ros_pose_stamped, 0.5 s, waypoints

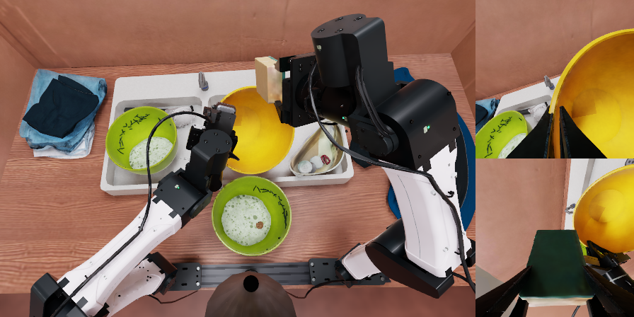R 311 -48 477, 68 43 -60, -65 -4 -76, 55. L 346 85 305, 95 -3 -32, -14 -94 -32, 6. Camera 3 19 887, 38 2 -93, -3 -100 -4
right_pose: {position: {x: 0.3109, y: -0.0475, z: 0.4771}, orientation: {x: -0.706, y: 0.548, z: -0.153, w: 0.422}}
right_gripper: {position: 0.0545}
left_pose: {position: {x: 0.3459, y: 0.0853, z: 0.3054}, orientation: {x: -0.797, y: 0.152, z: -0.578, w: 0.090}}
left_gripper: {position: 0.0057}

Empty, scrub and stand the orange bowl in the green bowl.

right_pose: {position: {x: 0.3662, y: -0.0215, z: 0.4548}, orientation: {x: -0.725, y: 0.524, z: -0.081, w: 0.440}}
right_gripper: {position: 0.0149}
left_pose: {position: {x: 0.3351, y: 0.0759, z: 0.3124}, orientation: {x: -0.712, y: 0.250, z: -0.631, w: 0.179}}
left_gripper: {position: 0.0000}
